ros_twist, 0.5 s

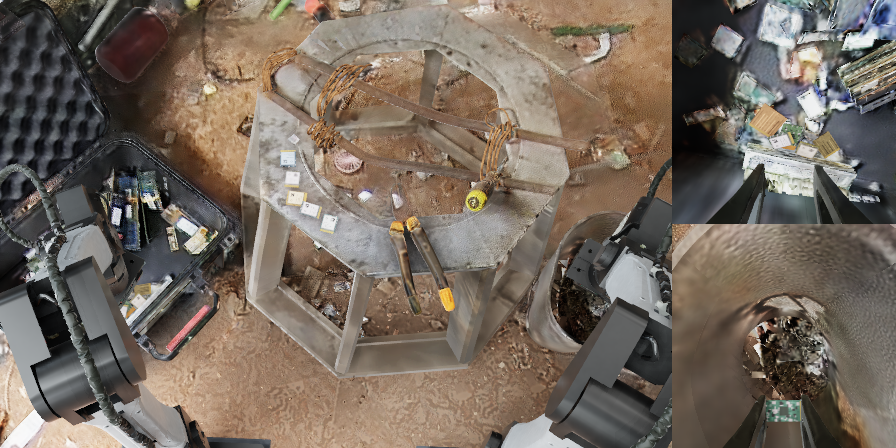R 302 -381 121, 30 -16 -94, -51 -86 -1, 26. L 250 367 87, 0 17 -98, 93 -37 -7, 36. Camera -45 7 1096, 39 2 -92, 4 -100 0

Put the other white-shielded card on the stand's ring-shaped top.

right_twist: {linear: {x: -0.005, y: 0.001, z: -0.009}, angular: {x: 0.00, y: 0.00, z: -0.02}}
right_gripper: {position: 0.045}
left_twist: {linear: {x: 0.002, y: 0.000, z: 0.001}, angular: {x: 0.01, y: -0.02, z: 0.00}}
left_gripper: {position: 0.036}
